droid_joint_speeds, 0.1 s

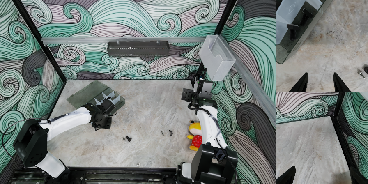R joints -14 78 66 -27 -3 -2, 400 -400 245, 76 -15 -64, -20 -98 0, 92. L joints -37 95 65 -51 -10 -33, 274 130 91, 23 3 -97, -7 -100 -4, 44. Camera -109 -85 866, 64 1 -76, 1 -100 -1

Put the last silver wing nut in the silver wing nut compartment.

[0.00, 0.00, 0.00, 0.00, 0.00, 0.00, 0.00, -0.26, -0.32, -0.42, 0.36, 0.10, 0.45, 0.51]
